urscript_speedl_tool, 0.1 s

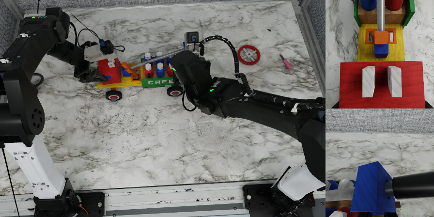R 68 643 426, -7 50 86, 100 0 7, 16. L -194 686 416, 60 80 4, 8 0 -100, 70. Camera 790, -1 93 38, 100 1 0

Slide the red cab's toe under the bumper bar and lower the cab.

speedl(in_tool([0.000, 0.000, 0.000, 0.00, 0.00, 0.00]), a=5) # right
rq_move(255) # right
speedl(in_tool([-0.014, -0.003, -0.013, 0.00, 0.00, 0.00]), a=5) # left
rq_move(174) # left
